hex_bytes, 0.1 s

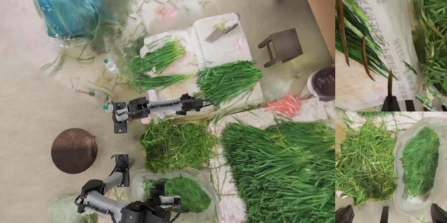R -3 859 -336, 45 89 3, 6 0 -100, 93. L 92 1096 105, -6 100 0, -11 -1 -99, 4. Camera 1439, 1 100 8, 100 -1 0

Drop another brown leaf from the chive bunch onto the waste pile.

8008008008008008000008047FF7F8800800800FFF
